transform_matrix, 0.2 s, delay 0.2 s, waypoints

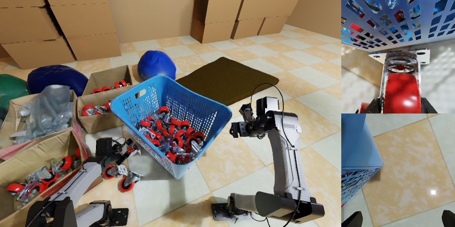R 279 -350 297, 46 2 -89, 1 -100 -2, 92. L 304 250 89, 59 -33 -74, -71 -65 -27, 48. Camera -90 13 833, 68 -4 -73, -4 -100 1
right matrix: 0.886 0.010 0.464 0.279 0.000 -1.000 0.021 -0.350 0.464 -0.019 -0.886 0.297; gripper: 0.092
left matrix: 0.390 -0.706 0.591 0.304 -0.681 -0.653 -0.331 0.250 0.619 -0.274 -0.736 0.089; gripper: 0.048

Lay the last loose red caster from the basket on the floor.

right matrix: 0.885 0.011 0.465 0.279 0.001 -1.000 0.021 -0.351 0.465 -0.018 -0.885 0.298
left matrix: 0.407 -0.705 0.581 0.301 -0.685 -0.656 -0.316 0.252 0.604 -0.269 -0.750 0.073; gripper: 0.005
